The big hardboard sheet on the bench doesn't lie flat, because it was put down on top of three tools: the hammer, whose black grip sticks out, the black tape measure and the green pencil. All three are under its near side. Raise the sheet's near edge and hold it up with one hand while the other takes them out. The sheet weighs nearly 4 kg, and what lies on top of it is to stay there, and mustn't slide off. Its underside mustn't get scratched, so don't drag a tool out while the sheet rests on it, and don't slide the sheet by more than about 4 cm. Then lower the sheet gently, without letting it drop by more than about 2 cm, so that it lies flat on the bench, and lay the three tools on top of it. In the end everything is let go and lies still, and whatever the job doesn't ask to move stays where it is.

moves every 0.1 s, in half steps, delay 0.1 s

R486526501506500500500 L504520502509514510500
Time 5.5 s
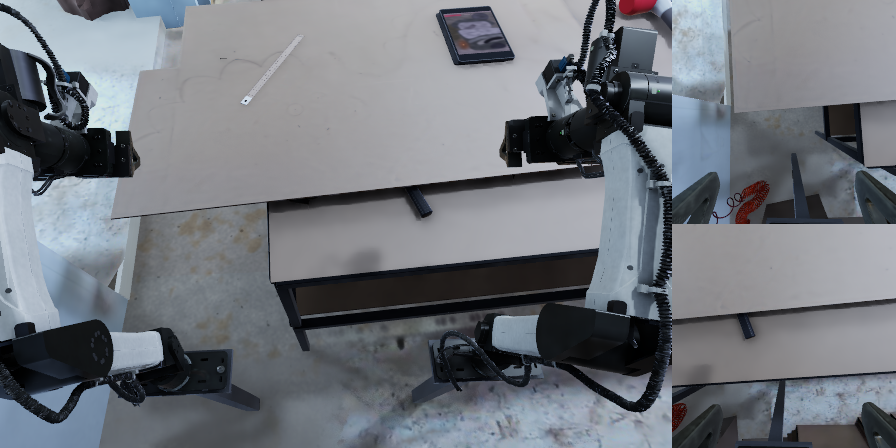C561 R580632360497589546600501505094 L409630353497588548600501505094

R474552501514500499500 L510538501517528521500
R460574502522500501500 L514554503528544535491
R458564510534504500500 L515540511542554544491
R461554524542506500500 L513528523553562549491
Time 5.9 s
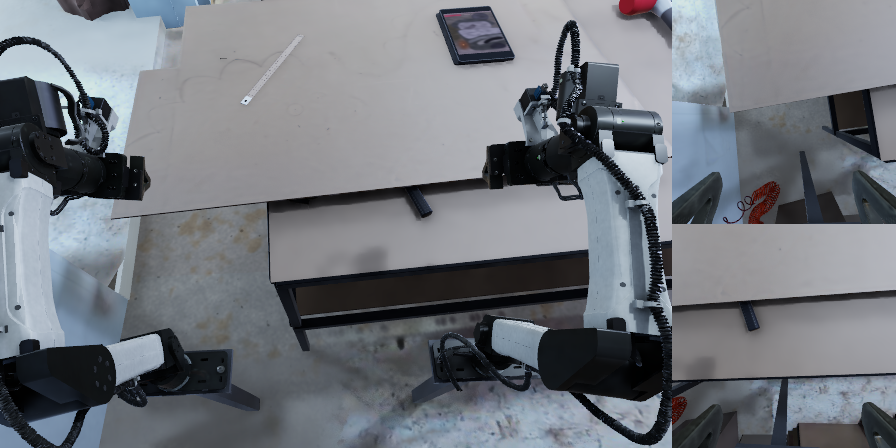C561 R575645356495589545600502508094 L411642351497587549599508493088

R464552532544508500500 L512522531557566551495
R464552536544510502500 L514520537557568551493
R464552538544512502500 L518518539557570551495
R464548538546512502500 L522514539557572551493
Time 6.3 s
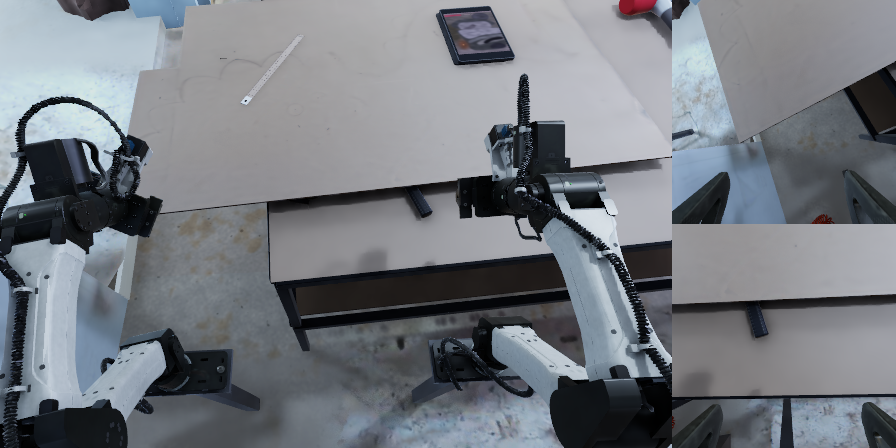C561 R568661355494584555599500510094 L413654350496576564589532467078

R464546538548512504500 L520512535559572549495
R464544538548512506500 L522508533559572549493
R464542540548514506500 L526508531559574551500
R462540540548514507500 L532508530559576553493
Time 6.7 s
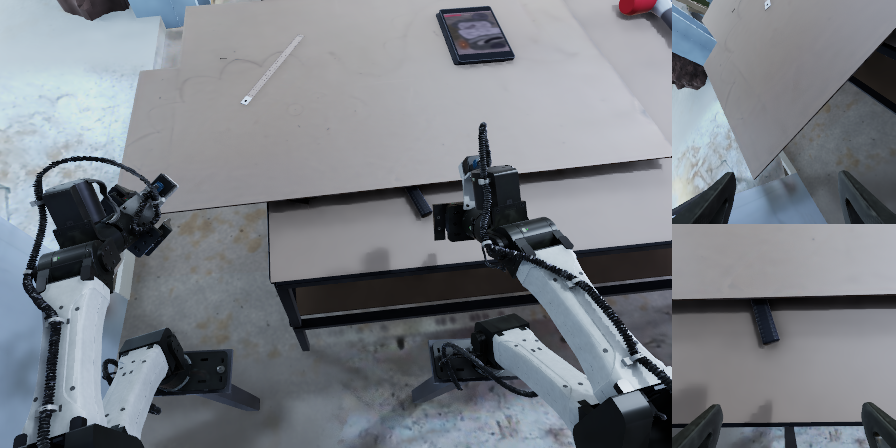C561 R560677355495576564599498511094 L414664352504564577567555450070

R462536540551514509500 L531508526561578553500
R466526540549514509500 L533510524561578553493
R468520542545514512500 L535510520561578553495
R480490541539514512500 L539516520561578553493
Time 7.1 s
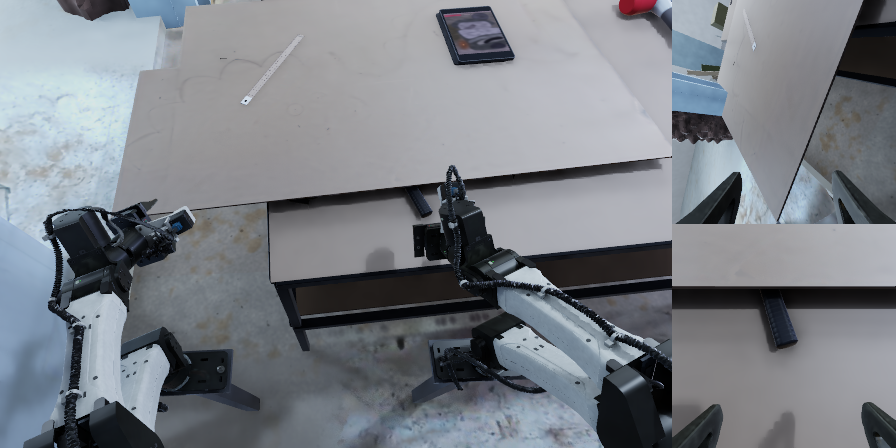C561 R554691356495568573599495511094 L417673353519550584535577447061

R490470537533514512500 L537528518557576551495
R496452534529512513500 L537532520554566545495
R497460526523510511500 L533528524552558541500
R499472516516508507500 L530524529548544534500
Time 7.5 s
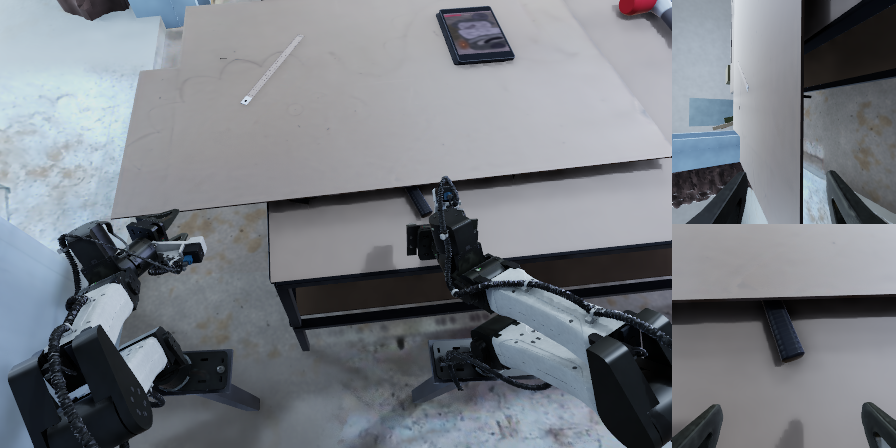C561 R552692359496561579600496508094 L421686355537543582505588452054

R499478512512506505500 L524516533543534528500
R498484508508504506500 L522516535537524522500
R500490504506502504500 L522516535533520516500
R500494502 L517498527529514511500
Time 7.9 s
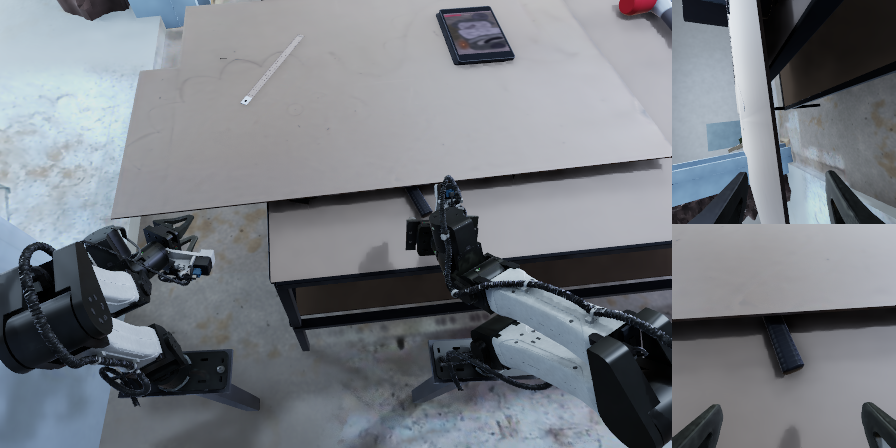C561 R552689360497557582600498505094 L423696359544540581491591460053

L509480518524510509500
L507466512522508507500
L508476504514506503500
L510482499510506501500
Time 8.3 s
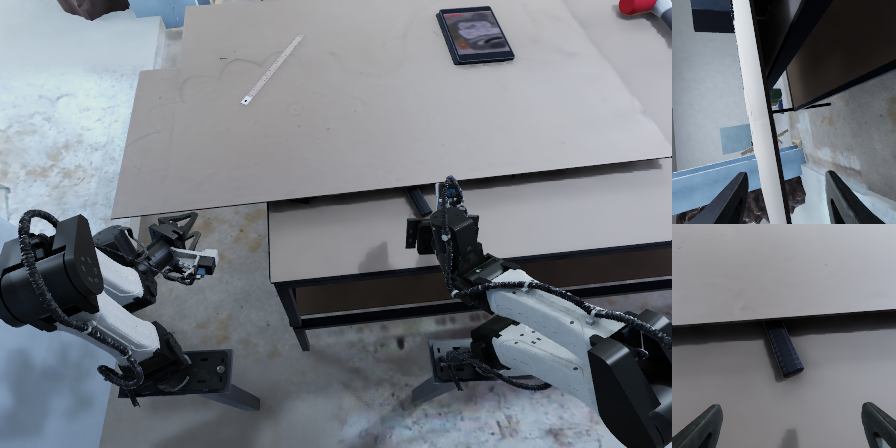C561 R552689361497555583600499505094 L423697361544535582486594468053

L512486497508506500500
L512490497506506500500
L510492497504506498500
L506496498
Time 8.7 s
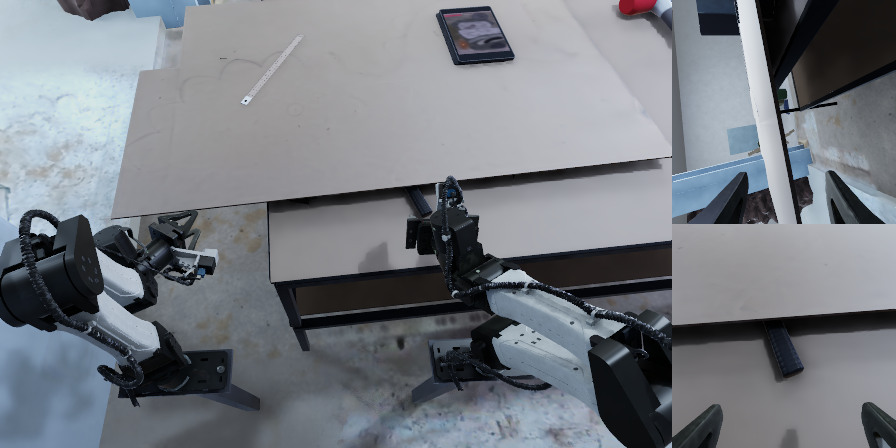C561 R552689361497555583600499505094 L424695362545533583485595471053

L504500498
hold
hold
hold
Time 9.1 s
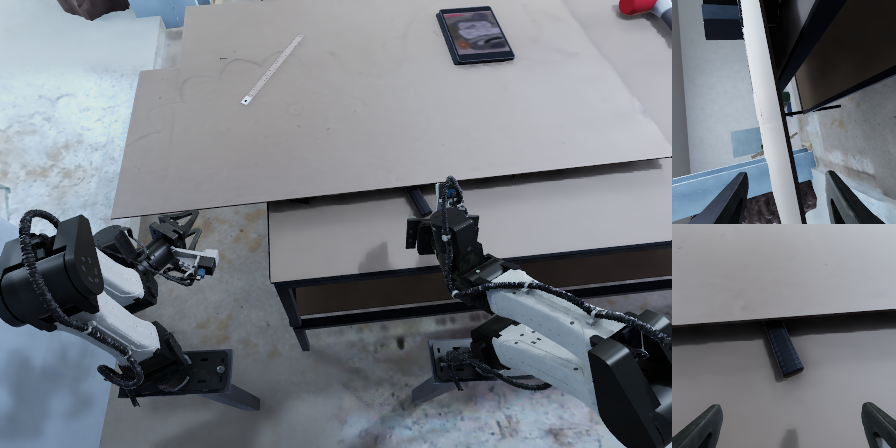C561 R552689361497555583600499505094 L425694362547531583484595473053

L500504498
L500504498
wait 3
L509506520
L520510539
L527514561498498500493
L518504579502492504493
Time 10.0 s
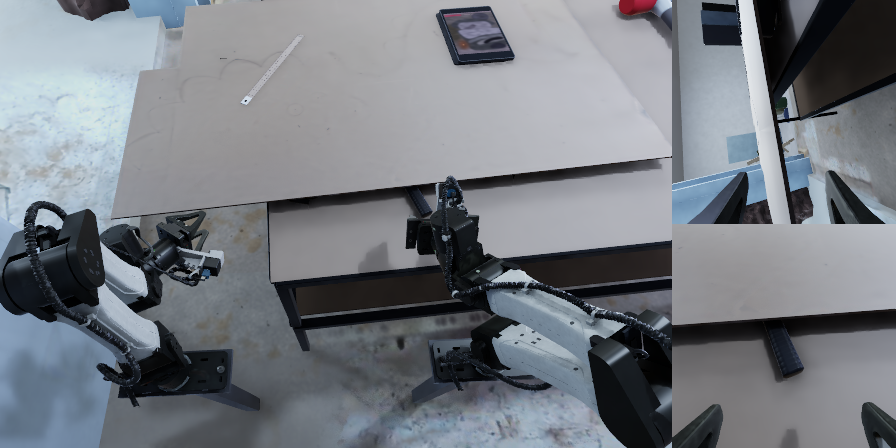C561 R552689361497555583600499505094 L429697362551533580486594470052

L513498587506488506494
L510498586508488506500
L508502578506488504500
L506500572506488504500
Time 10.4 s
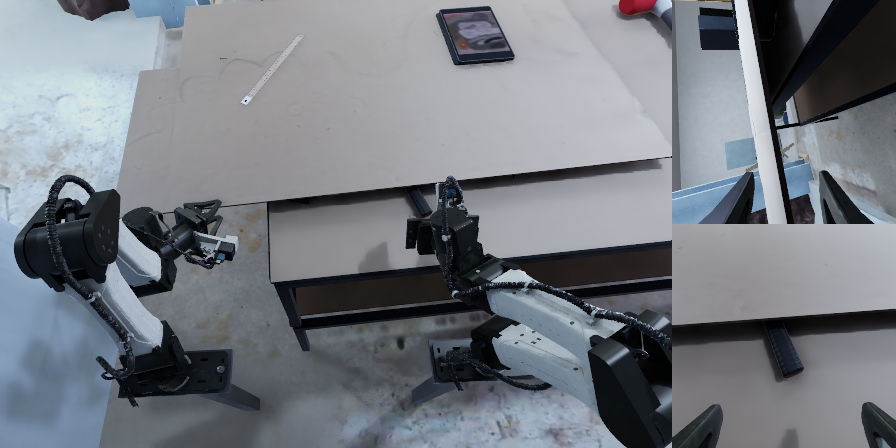C561 R552689361497555583600499505094 L435699372552534579484594470045

L497494554506488502488
L490492537506488502488
L485492525504490502493
L487492521504492502500
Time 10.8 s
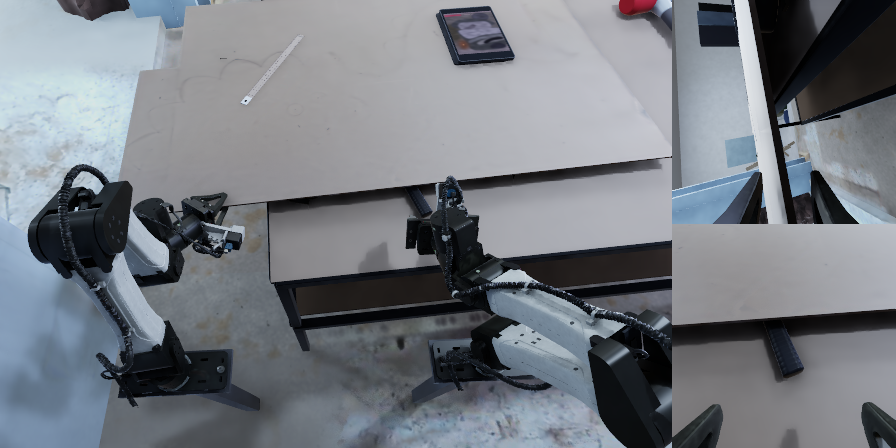C561 R552689361497555583600499505094 L436700378550533580485594470033

L489494519504492502500
L489494519504492502500
L491494516504494502467
L495494512502496502467
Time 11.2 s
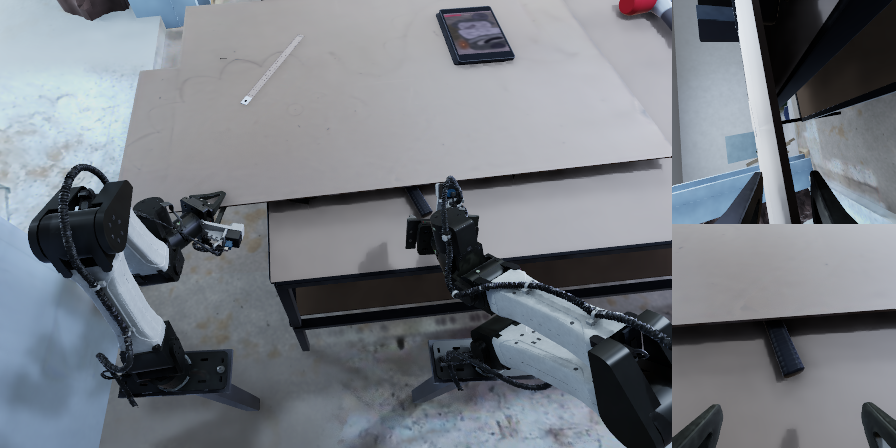C561 R552689361497555583600499505094 L435700379548533581486594469026

L499488510506500504482
L500490508509502510482
L500490508509502510482
L500490508509502512490
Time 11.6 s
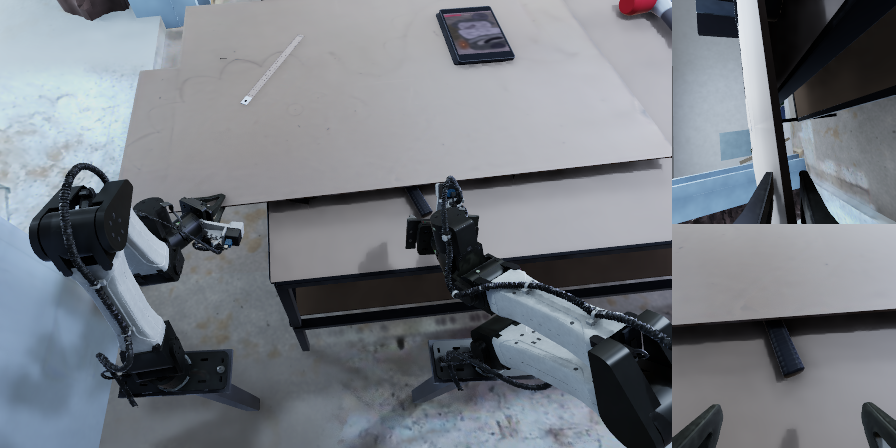C561 R552689361497555583600499505094 L435700379548533581490594467018

L500490508509502512490
L500490508509502512490
L498490508509502512490
L498490508509502512490
L500490508509502512490
L498490508509502512490
L498492508509502510490
L498492508509502510490
L498492508509502510490
L498492508509502510490
L500492508509502510490
L498492508509502510490
L501466518523504511490
L502438530537506512490
L502408536551508515490
L504378544565508517490
L506352548575510518490
L509328550587512520490
L509306550591512519490
L509286552595514521490
L507286552589512519490
L507288550581512518490
L506292548575512516490
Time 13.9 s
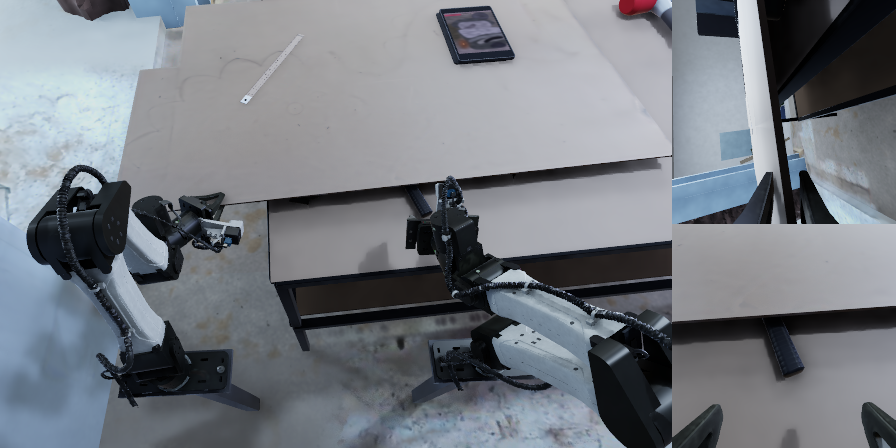C561 R552689361497555583600499505094 L435699380548534581489594467018

L508300546567512515490
L508310544563510515490
L506318542557510513490
L506330540551510511490
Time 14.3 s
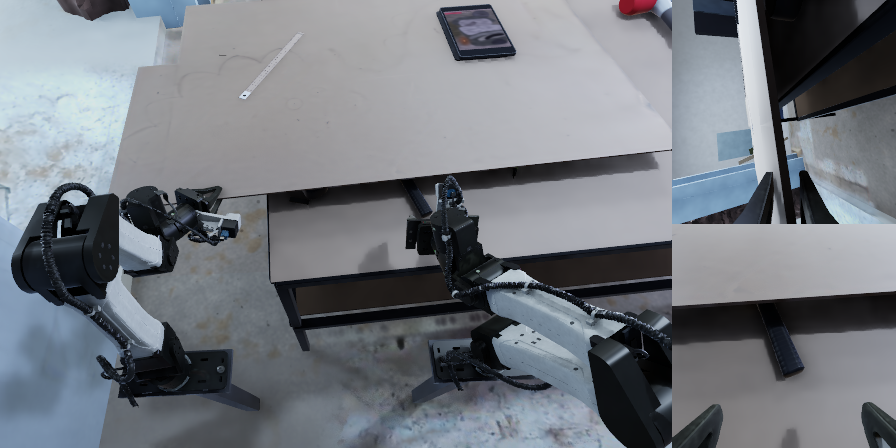C561 R552689361497555583600499505094 L435693380548536580489593465018

L504340540545510510490
L504350538539510510490
L504362536532508508490
L504364536530508508490
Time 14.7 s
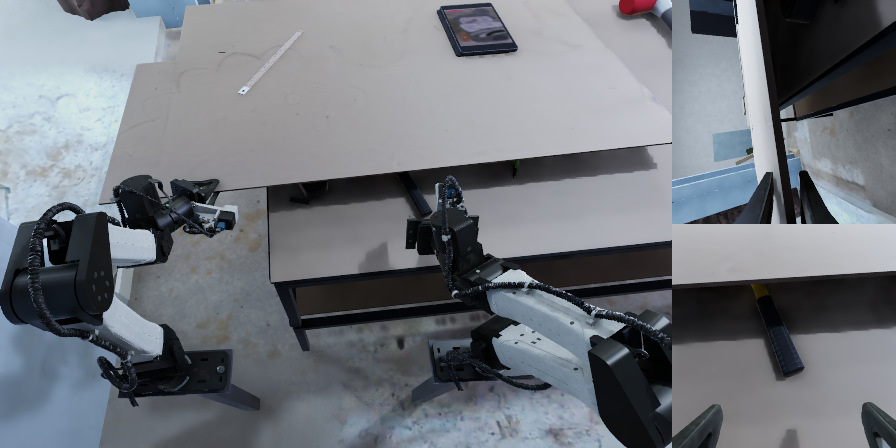C561 R552689361497555583600499505094 L435686380548539579489592461018

L504364536528508509490
L502362536526506507490
L502360536526506507490
L502358536526506507490
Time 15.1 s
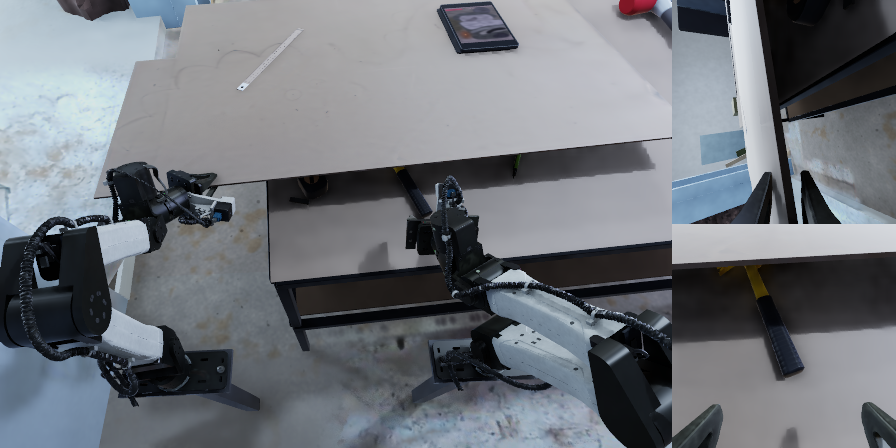C561 R552689361497555583600499505094 L435682381548545576490588454020

L502360536526506507490
L500362536526506507490
L500364534526504505490
L500366534528504505490
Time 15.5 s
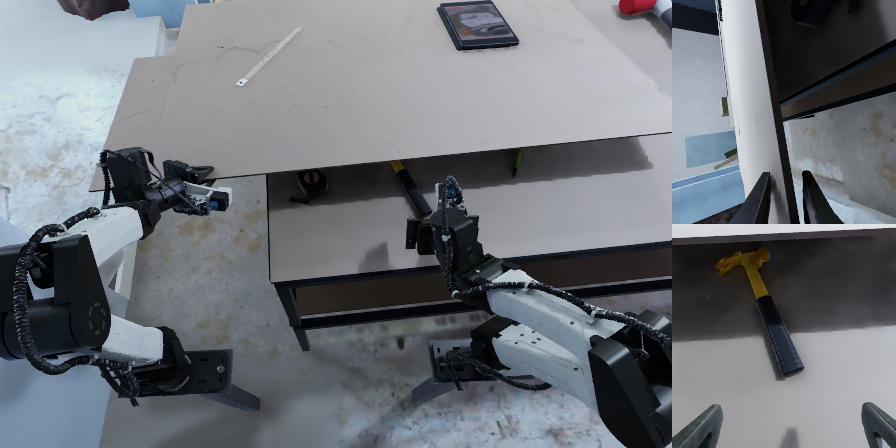C561 R552689361497555583600499505094 L434678382547551572489584447022

L502368532528504505490
L502372530532504504490
L502374530536504502490
L502376532540504502490
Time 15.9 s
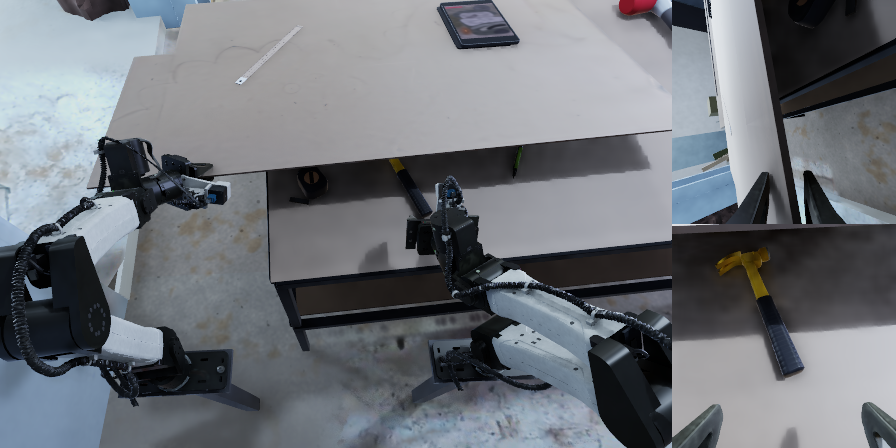C561 R552689361497555583600499505094 L434677382546556569489581442024

L504376532542506502490
L502374532542506502490
L502374532542506502490
L504378532542506502490
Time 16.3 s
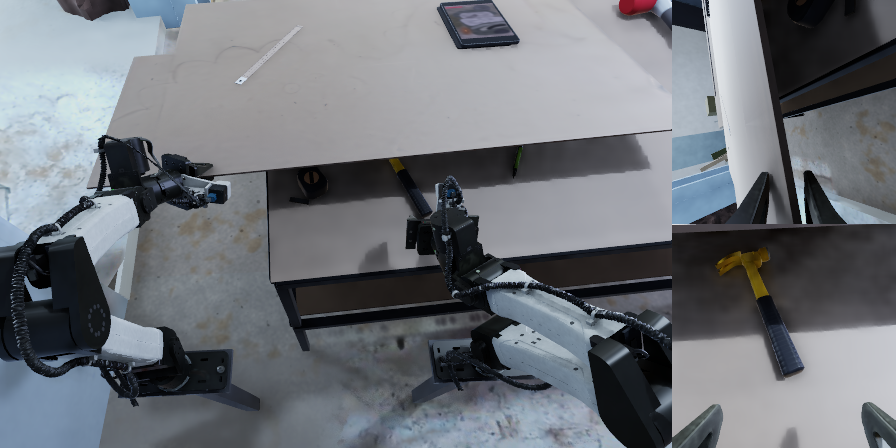C561 R552689361497555583600499505094 L434676382546557568489580441024

L504386530542506502490
L503400528540506500490
L503418526534506498478
L503440522528506497480
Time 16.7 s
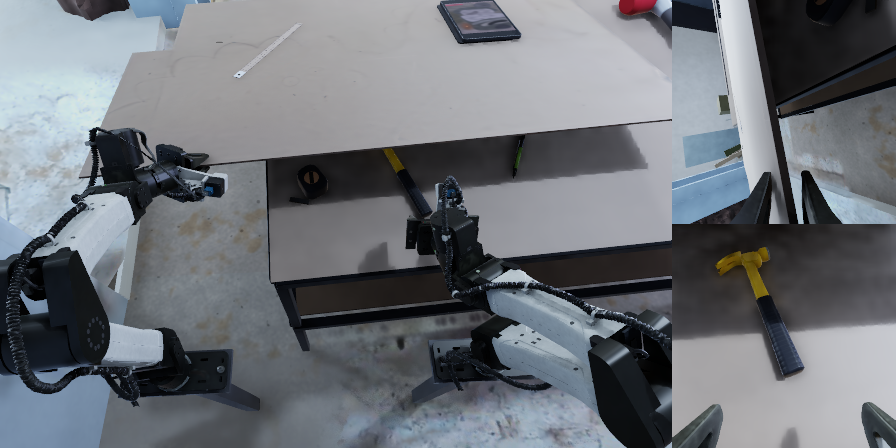C561 R552689361497555583600499505094 L434668383545553572487584447020

L503456520522506497481
L505462520520506497481
L505462520520506497481
L505462520520504497490
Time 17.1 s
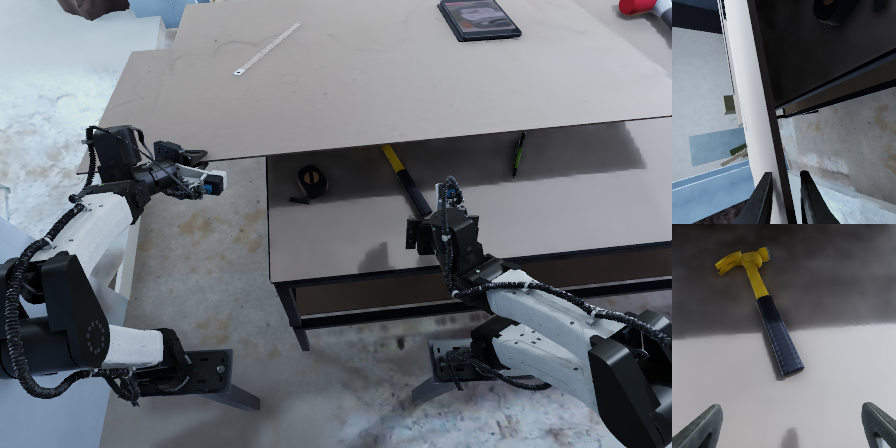C561 R552689361497555583600499505094 L434666384545551573487585449019

L503464520520504497490
L503468520518502499490
L503470518518502499490
L503470518518502501490
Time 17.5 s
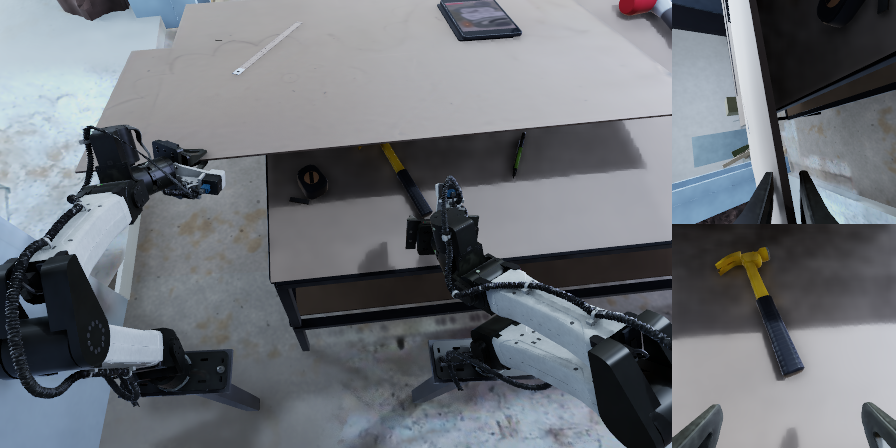C561 R552689361497555583600499505094 L433666384547550573487586450018

L503470518518502501490
L503470518518502501490
L503470518518502501490
L503470518518502501490
L503470518518502501490
L503470518518502501490
L503470520518502501490
L503470520518502501490
R466494510504490502500 L501470520518502501490
R431486520510480503500 L501468520518502501490
R397480529516470505500 L501466520518502501490
R376462544527466511500 L501464520518502501490
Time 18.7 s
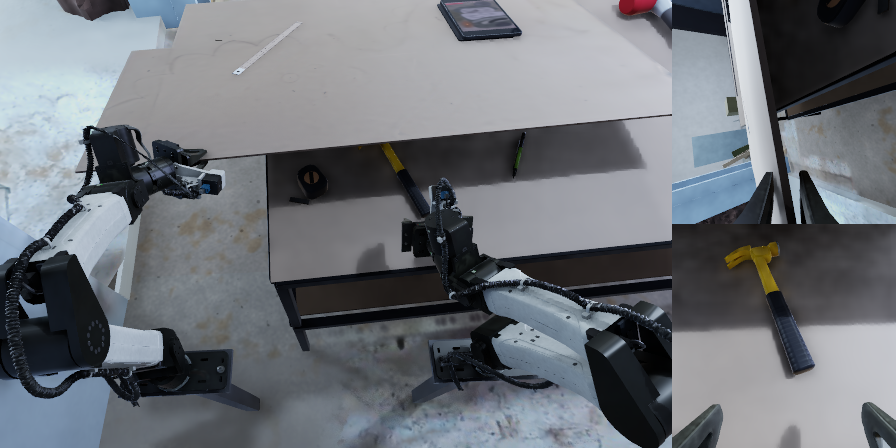C561 R547691360492557582599498511094 L433666384547550573487586450018

R363450557535464516500 L501464520518502501490
R351442566541460522500 L501464520518500501490
R333452567543454526500 L501464520518500501490
R319460567545450528500 L501462520518500503490
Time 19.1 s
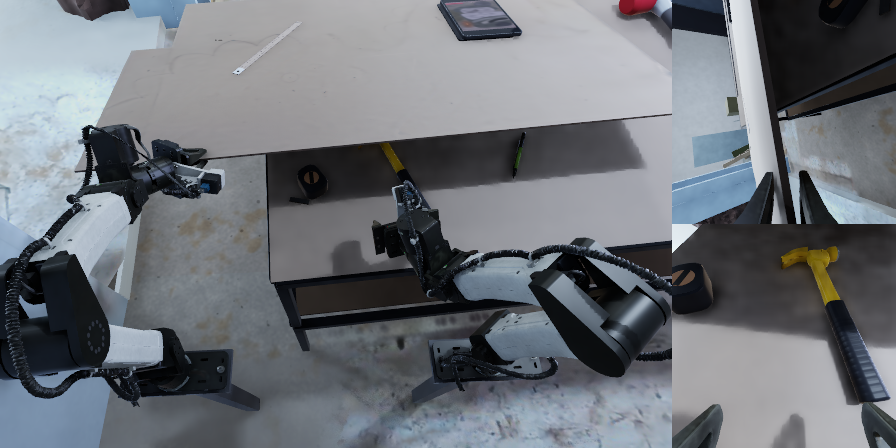C561 R530694364477553581596497529094 L433665384547549573488586450018

R310472576545452528500 L501460522518502503490
R308480582544456530500 L501460522518500503490
R336484579538470528500 L501462520518500503490
R367492567531480524500 L501464520516502503490
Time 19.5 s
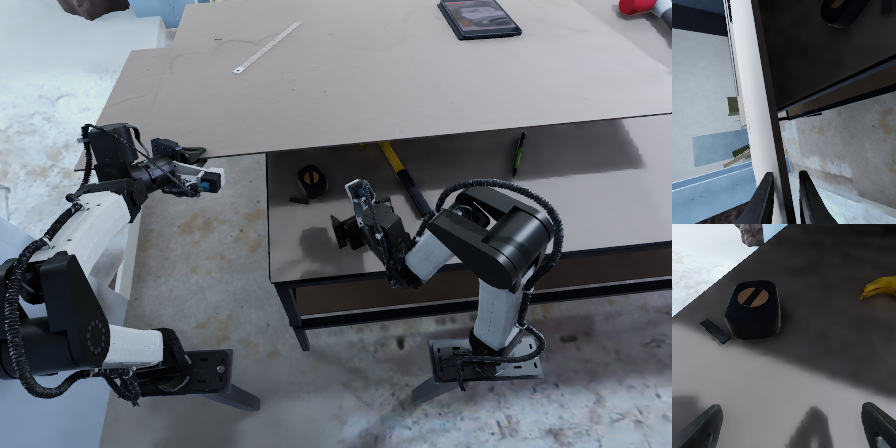C561 R505701374457543579587497549094 L433665384547549573488586450018

R418482540523488519500 L501466518516502503490
R453478520517492513500 L501466518516502503490
R476476507513496509500 L501470518516502503490
R480478507511496509500 L501470518516502503490
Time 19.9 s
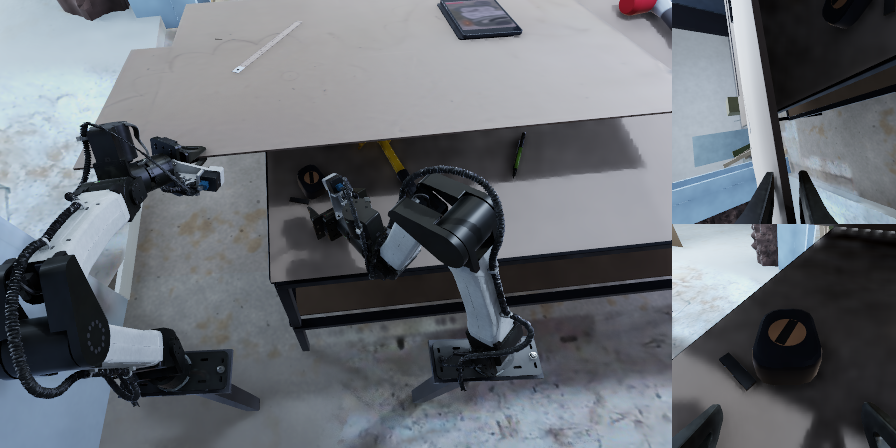C561 R494702380451535580585498553094 L433664384547549573488586450017

R480482505510496507500 L503470518516502503490
R480482505508496508500 L503470518516502503490
R482486505508496508500 L501472518516502503490
R488494503504498504500 L501472518516502503490
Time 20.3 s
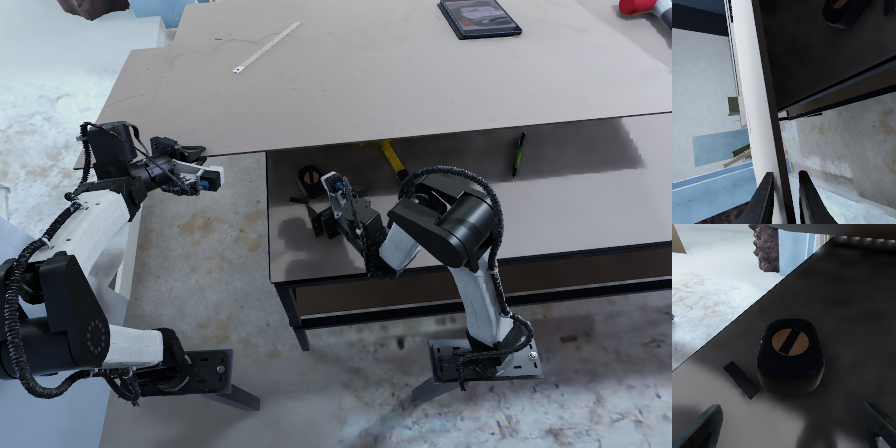C561 R493700381449531580584499554094 L433664384547549573488586450017

R496500502 L501470518516502503490
L501472518516502503490
L501472518516502503490
L503472518516502503490
